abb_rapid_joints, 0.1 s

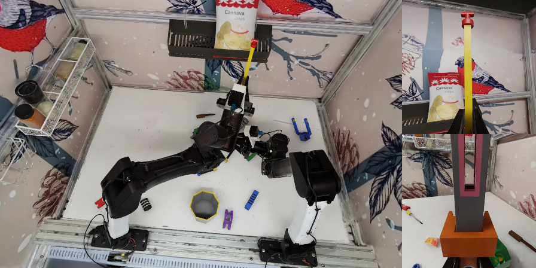R joints 12 115 43 76 -63 3, 379 -77 157, 27 96 1, 96 -27 0, 16. L joints -56 108 88 59 -34 24, 371 -75 484, 83 -23 51, -26 -96 -1, 7. Camera -92 14 935, 53 3 -85, 8 -100 1
T_ROB_R: MoveAbsJ [11.9,115.2,43.5,75.6,-63.4,2.7], vmax, fine, tool0;
T_ROB_R: g_MoveTo 15.9;
T_ROB_L: MoveAbsJ [-55.6,107.6,87.9,58.7,-33.6,24.2], vmax, fine, tool0;
T_ROB_L: g_MoveTo 7.4;

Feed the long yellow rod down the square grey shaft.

T_ROB_R: g_MoveTo 0.0;
T_ROB_L: MoveAbsJ [-55.5,107.7,86.5,60.0,-33.7,24.2], vmax, fine, tool0;
T_ROB_L: g_MoveTo 0.0;
